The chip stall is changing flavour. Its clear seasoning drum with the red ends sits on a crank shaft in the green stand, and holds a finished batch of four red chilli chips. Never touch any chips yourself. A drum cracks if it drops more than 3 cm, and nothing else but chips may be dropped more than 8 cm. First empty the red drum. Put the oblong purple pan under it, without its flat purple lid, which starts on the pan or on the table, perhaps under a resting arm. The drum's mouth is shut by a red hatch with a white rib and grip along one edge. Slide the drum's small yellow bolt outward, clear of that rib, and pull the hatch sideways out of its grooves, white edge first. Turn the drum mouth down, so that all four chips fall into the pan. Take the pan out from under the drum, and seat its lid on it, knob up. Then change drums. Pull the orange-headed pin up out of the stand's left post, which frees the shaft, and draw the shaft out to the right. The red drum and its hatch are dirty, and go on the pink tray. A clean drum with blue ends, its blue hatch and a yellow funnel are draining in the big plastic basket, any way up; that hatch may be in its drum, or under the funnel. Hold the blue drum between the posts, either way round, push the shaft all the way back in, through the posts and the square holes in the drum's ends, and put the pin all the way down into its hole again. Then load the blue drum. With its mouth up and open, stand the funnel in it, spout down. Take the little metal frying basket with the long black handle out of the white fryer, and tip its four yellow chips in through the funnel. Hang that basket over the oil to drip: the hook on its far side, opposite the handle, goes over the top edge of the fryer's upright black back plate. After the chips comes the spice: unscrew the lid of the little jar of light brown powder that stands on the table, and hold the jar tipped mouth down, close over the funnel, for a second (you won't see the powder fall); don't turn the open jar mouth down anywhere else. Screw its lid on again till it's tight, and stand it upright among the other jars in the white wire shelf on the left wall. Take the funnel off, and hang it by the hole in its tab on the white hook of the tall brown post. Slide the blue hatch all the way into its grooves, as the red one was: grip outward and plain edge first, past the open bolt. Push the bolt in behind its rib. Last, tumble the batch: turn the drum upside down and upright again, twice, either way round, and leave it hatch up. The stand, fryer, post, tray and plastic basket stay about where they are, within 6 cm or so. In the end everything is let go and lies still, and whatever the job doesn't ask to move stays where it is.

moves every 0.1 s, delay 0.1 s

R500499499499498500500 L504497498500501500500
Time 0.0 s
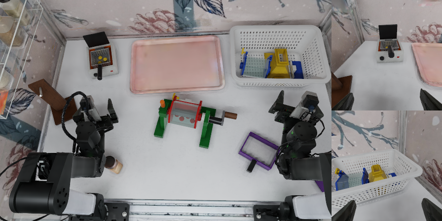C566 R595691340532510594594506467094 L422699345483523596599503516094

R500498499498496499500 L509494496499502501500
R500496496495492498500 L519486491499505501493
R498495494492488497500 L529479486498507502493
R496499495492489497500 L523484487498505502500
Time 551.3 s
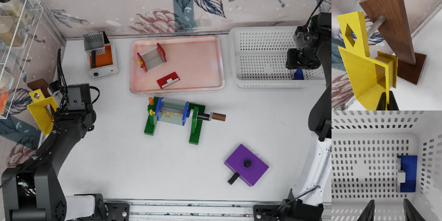C566 R606709380501596529600501495041 L391693333423554534560542568002

L505488495
L505488496
L505490498
L504491500
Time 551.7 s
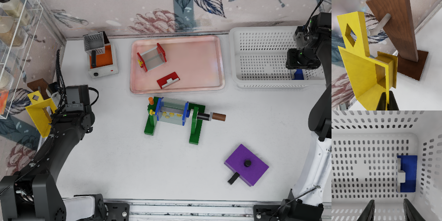C566 R606709380501596529600501495041 L391691330423555533560543567002

L504493501503500500499
L504493503504500500499
L504493503504500500499
L503493503504500500499
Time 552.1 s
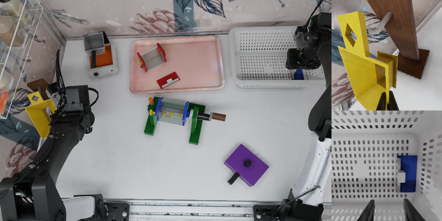C566 R606709380501596529600501495041 L391691329423555532560544567002

L503493504505500500499
L504493504505500500499
L503493504505500500499
L503493504505500500499
L504493504505500500499
L504493504505500500499
L503493504505500500499
L504493504505500500499
L504493504505500500499
L503493504505500500499
L503493504505500500499
L504493504505500500499
L504493504505500500499
L504493504505500500499
L503493504505500500499
L503493504505500500499
L503493503504500500499
L503494503504500500499
L503494503504500500499
L503494503504500500499
L502494503504500500499
L502494503504500500499
L502495503503500500499
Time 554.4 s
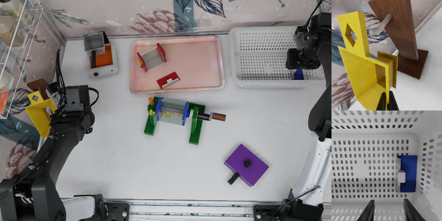C566 R606709380501596529600501495041 L391690330424555533560543567002

L502496503
L501497503
L501497502
L501498502
L501498502
L501498502
L501497502
L501498502
L501497502
L501497502
L501497502
L501498502
L501498502
L501499503
L500501504
L500502506
L499504507
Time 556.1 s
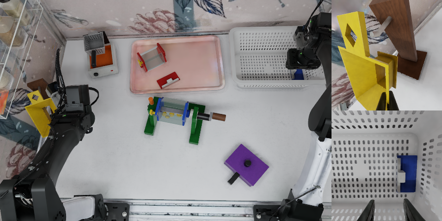C566 R606709380501596529600501495041 L392690330424555534560542568002

L499507508
L499510509
L498511509
L498511509
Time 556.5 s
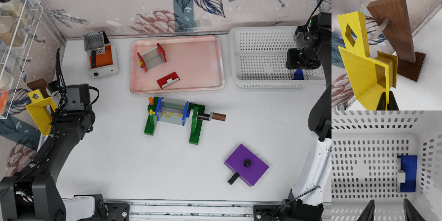C566 R606709380501596529600501495041 L392691332424554535560541568002

L497511509
L496511508501500501499
L496511508
L497512508502500501499
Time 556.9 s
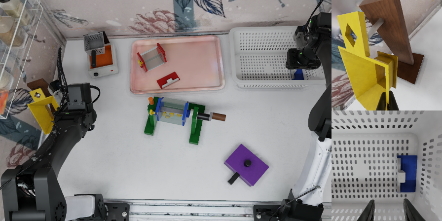C566 R606709380501596529600501495041 L392692334424554536560540569002

L496515506
L496516505501500502499
L496519505501501502499
L496520504501501502499
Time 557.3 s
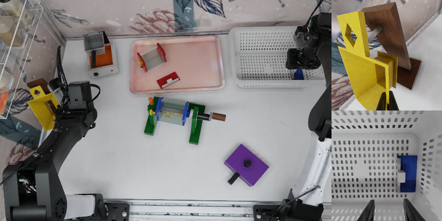C566 R606709380501596529600501495041 L391692337423550538559537572002

L496521505501502502499
L497522504500502501499
L497522504499502501499
L498522502498503500499
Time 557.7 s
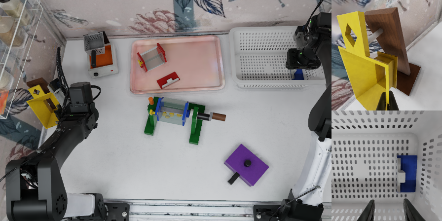C566 R606709380501596529600501495041 L390693339420545541557533575002

L499522501496503499499
L500522499495503498499
L500522498494503498499
L500522497494503498499
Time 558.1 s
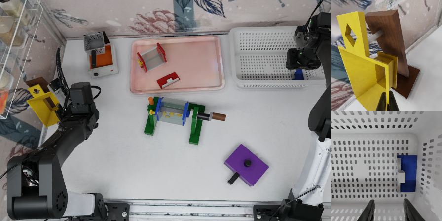C566 R606709380501596529600501495041 L390693340420543542557532576002

L500522497493503498499
L501522497493503498499
L501522497493503498499
L501522497493503498499
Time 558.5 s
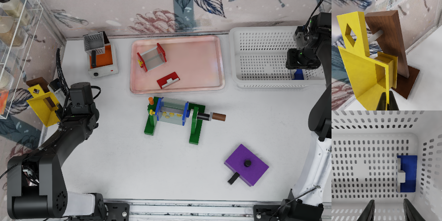C566 R606709380501596529600501495041 L390693340420542542557531576002

L501522496493503498499
L501522496493503498499
L501522496493503498499
L501522496493503498499
L501522496493503498499
L501520496493503498499
L501517497493503498499
L502510499495503498499
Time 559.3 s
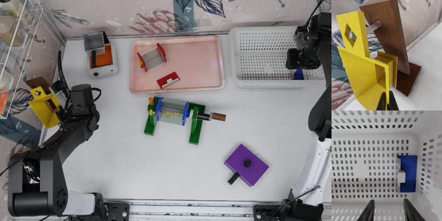C566 R606709380501596529600501495041 L389696340420544542557533575002

L502505499497501499499
L502503498
L502502498
L502502498
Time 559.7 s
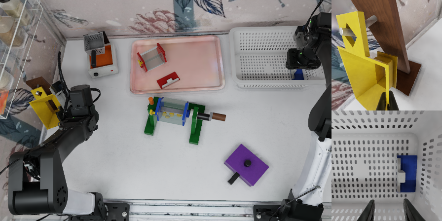C566 R606709380501596529600501495041 L389698340421545542559534574002

L502502498
L502502498
L501502498
L501502498
L501502498
L501501498
hold
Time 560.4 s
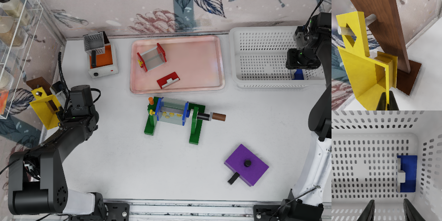C566 R606709380501596529600501495041 L389698339421546541559535573002

hold
L501501499
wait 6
R504501502 L501501499500500500531
R508502503 L501500499500500500531
R515506506499500500500 L501499500501500500520
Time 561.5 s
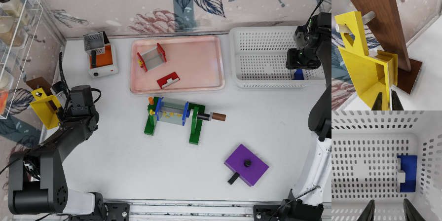C566 R607709380501596529600501495040 L389699339422547540559537572021

R520513508 L499495501504499500500
R518525506496500500500 L498493503505499500500
R514533502495499501500 L498493503505499501500
R507532501496499501500 L501490502505499501500
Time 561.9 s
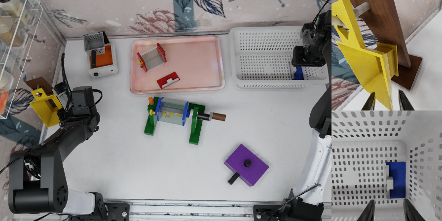C566 R613711383502595530600500493040 L390700338422549539560538571031

R503528504497498500500 L504488500506499501500
R501521506 L509484497506499501500
R500518507 L511480495507498501500
R500515507 L510477493507497502500
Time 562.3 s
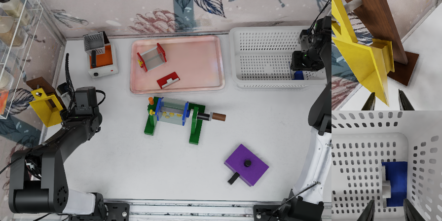C566 R614718382502597526600500493040 L393701338424550540562539568031

R500513507 L506475493508496502500
R500510506 L500478495508495503500
R499510505 L498478497508495503500
R499510505 L499477498508495503500
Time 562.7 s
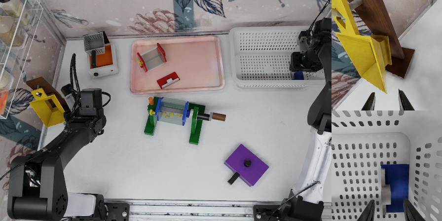C566 R614720383502597526600500493040 L397700335424551540562539568031

R499511505 L500475499509496503500
R499513505 L501473500510496503500
R499513504 L499473501510496503500
R499512504 L498474502510496503500
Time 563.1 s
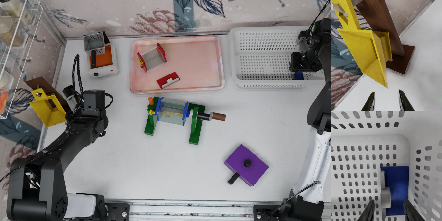C566 R615721384502596526600500493040 L399700334424552539562540567031

R499510504 L496475503510496503500
R499509504 L495476504510496503500
R499508504 L495476505510496503500
R499508503 L495476505510496503500
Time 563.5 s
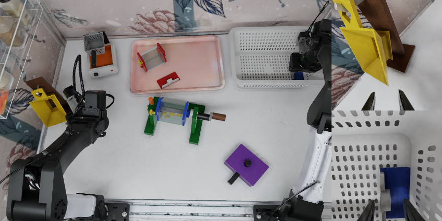C566 R615722384502596526600500493040 L399699333424552539562540567031

R499508503 L495476505510496503500
R499508503 L495476505510497503500
R499508503 L495477506510497503500
R499508503 L495477506510497503500
